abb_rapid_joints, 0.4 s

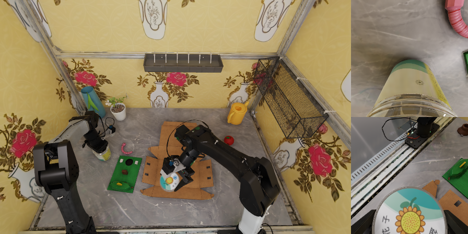R joints 36 104 88 -78 -50 -96, 184 -8 178, -50 58 -64, 76 65 0, 80. L joints 8 117 92 -62 0 42, 393 359 57, 3 -1 -100, -56 -83 -1, 23. Camera -68 -16 845, 66 -2 -75, -2 -100 1
T_ROB_R: MoveAbsJ [36.3,104.5,87.9,-77.8,-50.1,-95.9], vmax, fine, tool0;
T_ROB_R: g_MoveTo 79.6;
T_ROB_L: MoveAbsJ [7.6,117.5,91.7,-62.4,0.4,42.0], vmax, fine, tool0;
T_ROB_L: g_MoveTo 23.2;

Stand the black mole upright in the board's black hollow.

T_ROB_R: g_MoveTo 39.1;
T_ROB_L: MoveAbsJ [7.6,116.6,90.9,-62.0,1.4,42.8], vmax, fine, tool0;
T_ROB_L: g_MoveTo 18.1;
